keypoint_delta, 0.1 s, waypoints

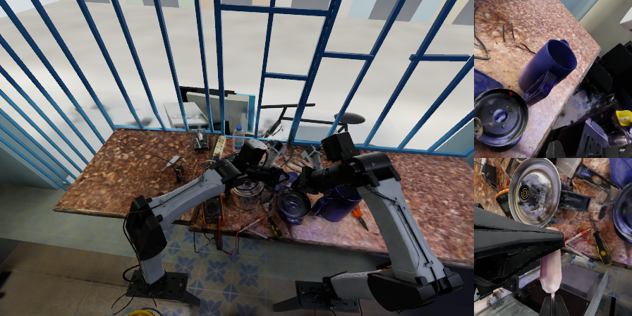R 200 528 332, -50 82 28, 86 51 1, 4. L 185 548 381, 89 43 15, 39 -56 -73, 0. Camera 858, 2 76 65, 100 -2 0

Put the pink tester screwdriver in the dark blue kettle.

R499497502502500504494495505 L485513504493519491491520490
